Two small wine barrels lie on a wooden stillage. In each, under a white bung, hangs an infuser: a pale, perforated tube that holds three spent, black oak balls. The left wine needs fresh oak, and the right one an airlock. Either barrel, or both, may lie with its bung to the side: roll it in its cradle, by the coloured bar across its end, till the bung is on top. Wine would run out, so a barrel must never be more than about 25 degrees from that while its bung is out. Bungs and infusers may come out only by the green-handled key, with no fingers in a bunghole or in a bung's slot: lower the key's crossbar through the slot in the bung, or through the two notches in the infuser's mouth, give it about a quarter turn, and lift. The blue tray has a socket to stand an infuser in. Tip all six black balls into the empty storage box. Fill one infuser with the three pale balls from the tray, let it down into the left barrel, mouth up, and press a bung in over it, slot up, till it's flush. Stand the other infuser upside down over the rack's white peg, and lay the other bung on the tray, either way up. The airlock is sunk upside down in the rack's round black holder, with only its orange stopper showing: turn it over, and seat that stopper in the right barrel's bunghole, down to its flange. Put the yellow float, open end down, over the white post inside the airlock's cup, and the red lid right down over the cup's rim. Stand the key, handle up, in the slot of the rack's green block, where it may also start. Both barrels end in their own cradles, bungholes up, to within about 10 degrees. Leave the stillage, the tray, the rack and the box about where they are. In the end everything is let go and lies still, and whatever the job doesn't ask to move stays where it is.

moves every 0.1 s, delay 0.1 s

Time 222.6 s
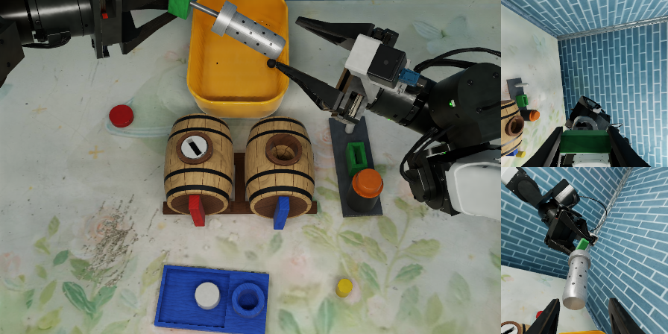C562 R511607348409472532542452577048 L485600358592519535523403492044

R489496499503501504500
R493496498502501503500
R498495499
R501494499
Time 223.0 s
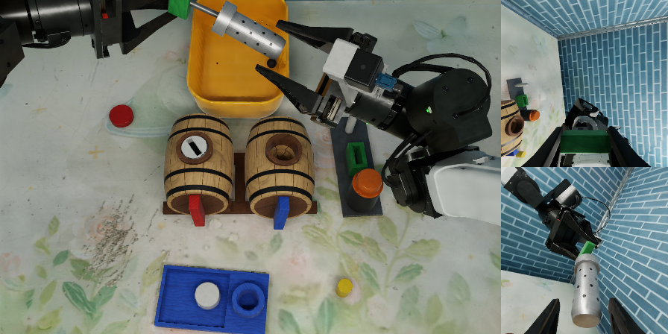C562 R507608347410471532543453577048 L485600358592519535523403492044

R501495499
R501495498
R501495498
R501496498
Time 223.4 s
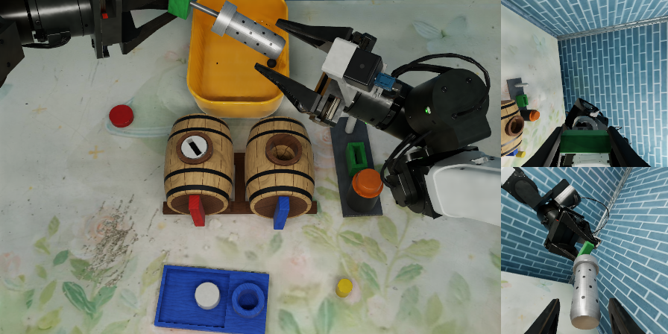C562 R507607348410470532543453577048 L485600358592519535523403492044

R501496498
R501497498
hold
hold
